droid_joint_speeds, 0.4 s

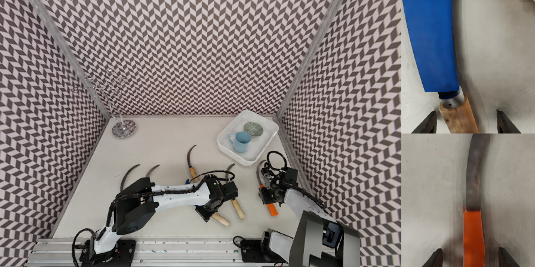R joints -21 73 25 -24 -11 -31, 222 -357 15, 34 7 -94, 21 -98 0, 50. L joints -69 128 95 -58 -1 -115, 148 -86 14, 0 2 -100, 71 -70 -1, 57. Camera -42 -58 798, 63 1 -78, 0 -100 -1

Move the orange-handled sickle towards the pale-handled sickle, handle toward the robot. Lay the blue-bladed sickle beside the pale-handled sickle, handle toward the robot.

[-0.01, 0.02, 0.01, -0.01, -0.01, 0.00, 0.89, 0.00, 0.00, 0.00, 0.00, 0.00, 0.00, 0.82]
